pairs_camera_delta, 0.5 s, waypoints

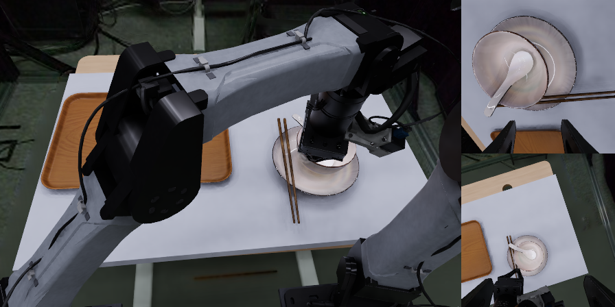R 254 -211 431, 3 17 99, 98 18 -6, 92. L 149 -14 564, 3 39 92, -25 89 -38, 48. Camera 564, 5 -59 -80

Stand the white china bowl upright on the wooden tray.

R: position x=+0 y=+0 z=+0 rotation rx=+0.0 ry=-0.1 rz=-0.1 | L: position x=+15 y=+6 z=+7 rotation rx=-1.2 ry=+4.2 rz=+8.3 grip=-1
